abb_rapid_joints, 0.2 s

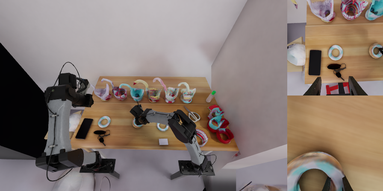R joints 53 125 87 -33 16 35, 322 42 18, 40 8 -91, 26 -96 3, 17. L joints 12 77 99 -85 7 12, 277 349 319, 46 -2 -89, -3 -100 1, 45. Camera -120 24 881, 63 1 -78, 2 -100 1
T_ROB_R: MoveAbsJ [52.9,125.2,86.5,-33.1,15.7,35.1], vmax, fine, tool0;
T_ROB_R: g_MoveTo 17.3;
T_ROB_L: MoveAbsJ [11.8,77.5,99.0,-84.6,6.6,12.1], vmax, fine, tool0;
T_ROB_L: g_MoveTo 45.4;

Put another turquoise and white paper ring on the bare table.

T_ROB_R: MoveAbsJ [52.7,125.4,86.4,-33.1,15.5,34.9], vmax, fine, tool0;
T_ROB_R: g_MoveTo 17.4;
T_ROB_L: g_MoveTo 45.9;
